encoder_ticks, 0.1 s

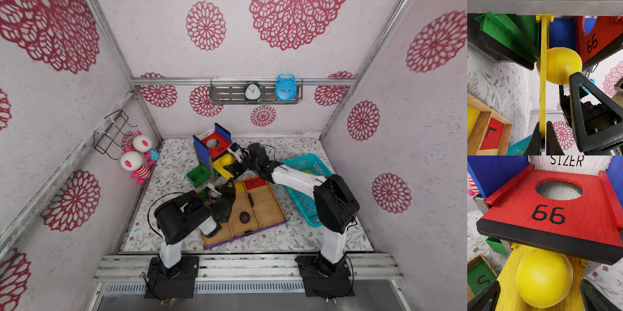R joints 36 113 80 6 -20 -9, 423 75 171, 47 76 -45, 85 -52 1, 87. L joints -50 111 25 85 -38 -92, 337 70 129, 98 -20 -1, 1 0 100, 7. Camera -61 61 800, 64 0 -77, -1 -100 0
2456,3339,2954,2111,1815,1945,87,1480,3314,2334,3016,1614,1001,7

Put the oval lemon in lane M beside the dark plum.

2462,3373,2979,2116,1833,1958,86,1480,3314,2334,3016,1615,1001,3
